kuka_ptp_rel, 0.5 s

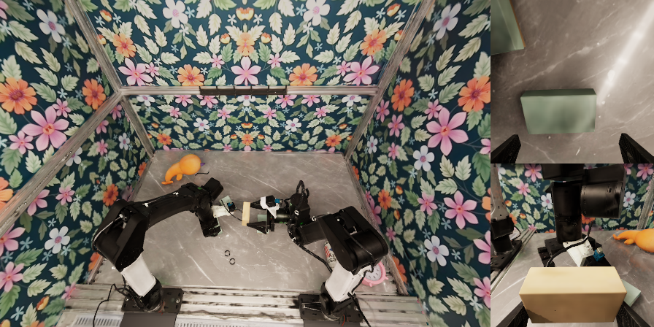R joints 22 100 29 65 -66 -5, 261 -34 156, 4 100 -5, 100 -4 -2, 75. L joints -32 100 65 -52 4 35, 264 131 54, 2 -8 -100, -91 -41 1, 92. Camera -103 -46 853, 67 5 -74, 4 -100 -3

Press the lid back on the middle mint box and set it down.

R: GRIP(72.4)
L: PTP_REL {A1 0.16, A2 0.19, A3 -0.30, A4 0.53, A5 0.25, A6 0.26}
L: GRIP(92.6)
